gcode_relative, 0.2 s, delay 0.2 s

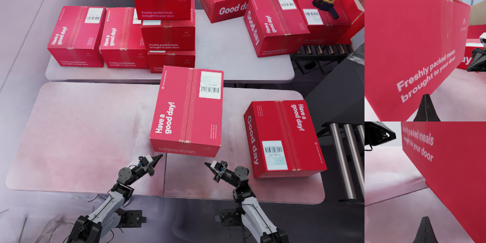R 244 -133 175, 54 81 -20, 84 -54 10, 0. L 270 95 237, 59 -81 2, -81 -59 -8, 0. Camera -17 0 1248, 42 -1 -91, -1 -100 1

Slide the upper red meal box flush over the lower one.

T1 G91 G1 X-2.0 Y-0.1 Z14.3 A2.2 B-1.0 C-3.5 S0.0
T2 G91 G1 X-0.1 Y0.0 Z12.4 A-0.5 B-2.0 C0.1 S0.0
